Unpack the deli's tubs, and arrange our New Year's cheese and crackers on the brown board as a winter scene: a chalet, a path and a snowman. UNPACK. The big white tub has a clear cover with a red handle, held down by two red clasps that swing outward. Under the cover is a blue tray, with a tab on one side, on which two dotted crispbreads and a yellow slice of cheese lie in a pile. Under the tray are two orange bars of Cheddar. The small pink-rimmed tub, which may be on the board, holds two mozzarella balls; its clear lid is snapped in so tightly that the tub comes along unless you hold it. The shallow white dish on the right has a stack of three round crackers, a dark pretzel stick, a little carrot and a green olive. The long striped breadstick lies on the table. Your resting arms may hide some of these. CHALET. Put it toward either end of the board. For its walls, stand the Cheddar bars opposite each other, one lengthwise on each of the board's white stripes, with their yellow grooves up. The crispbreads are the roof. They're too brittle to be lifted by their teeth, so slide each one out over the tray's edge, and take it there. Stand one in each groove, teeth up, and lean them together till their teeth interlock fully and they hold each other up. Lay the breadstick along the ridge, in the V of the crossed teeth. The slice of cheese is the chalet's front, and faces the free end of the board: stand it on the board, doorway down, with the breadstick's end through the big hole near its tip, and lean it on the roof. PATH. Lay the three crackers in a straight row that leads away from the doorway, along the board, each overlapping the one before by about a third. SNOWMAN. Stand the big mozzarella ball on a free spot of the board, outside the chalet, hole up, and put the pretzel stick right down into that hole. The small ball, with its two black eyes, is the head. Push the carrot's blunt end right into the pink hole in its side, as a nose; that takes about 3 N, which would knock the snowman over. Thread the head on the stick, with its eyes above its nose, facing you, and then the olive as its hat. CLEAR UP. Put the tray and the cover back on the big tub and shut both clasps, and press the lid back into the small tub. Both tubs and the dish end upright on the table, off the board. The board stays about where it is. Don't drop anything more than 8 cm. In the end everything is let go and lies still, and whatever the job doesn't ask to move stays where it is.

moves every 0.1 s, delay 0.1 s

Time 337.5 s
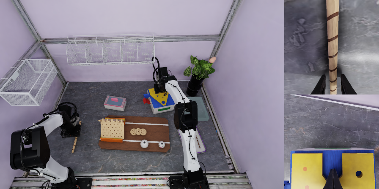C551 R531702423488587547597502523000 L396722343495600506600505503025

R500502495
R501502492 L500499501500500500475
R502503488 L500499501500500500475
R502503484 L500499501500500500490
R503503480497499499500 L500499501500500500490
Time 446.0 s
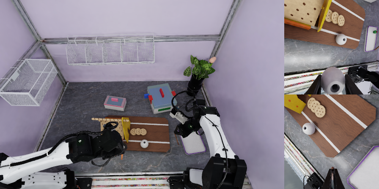C551 R544688333449586507568535564005 L478681310538587532588455515037

R459476500522481518496
R459476499522481519496
R459476498522481519496
R459476498522481519496
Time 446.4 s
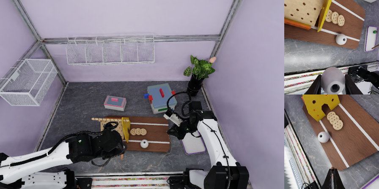C551 R533684332435575509550533580005 L478681310538587532588455515037

R460475499523481519496
R461475499523481520496
R462475499523481520496
R462475498523481520496
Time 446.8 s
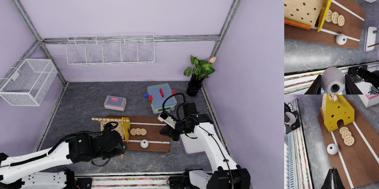C551 R522681330423563507531527591005 L478681310538587532588455515037

R463475498523481520496
R464474498523481521496
R465478499522482520496
R466483498521482520496
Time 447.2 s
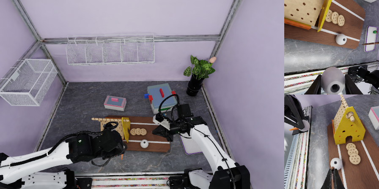C551 R512678329413549502511516598005 L478681310538587532588455515037

R475497499516487515496
R484505501512492511496
R490508502510495508496
R491506502509496506496
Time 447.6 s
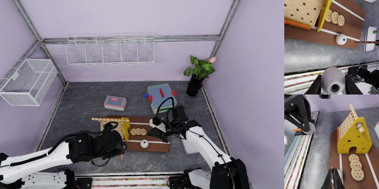C551 R506681328409540496500508600005 L478681310538587532588455515037

R492501501508497506496
R493499501507497505496
R494498500506497505496
R494498500505497505496
